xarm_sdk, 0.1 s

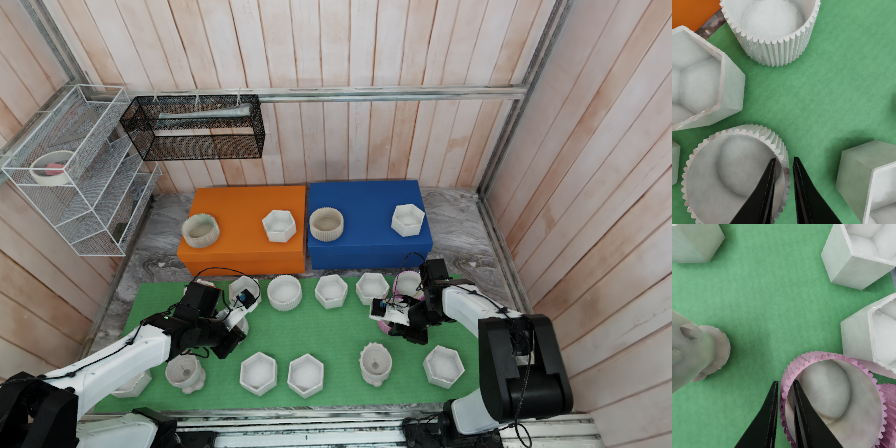R 240 -205 35, 8 52 -85, 99 -14 2, 17. L 239 179 38, 32 -33 -89, -71 -70 0, 16. Camera -120 -64 885, 64 -1 -77, -3 -100 -1
right.set_servo_cartesian([239.8, -204.5, 34.5, 179.0, -31.6, 82.7])
right.set_gripper_position(159)
left.set_servo_cartesian([238.6, 179.3, 38.0, 179.7, -27.7, -45.0])
left.set_gripper_position(150)

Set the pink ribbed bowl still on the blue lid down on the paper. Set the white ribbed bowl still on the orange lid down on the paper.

right.set_servo_cartesian([233.5, -204.8, 35.7, 180.2, -31.9, 82.2])
right.set_gripper_position(285)
left.set_servo_cartesian([233.7, 181.5, 33.2, 179.2, -26.8, -44.8])
left.set_gripper_position(285)
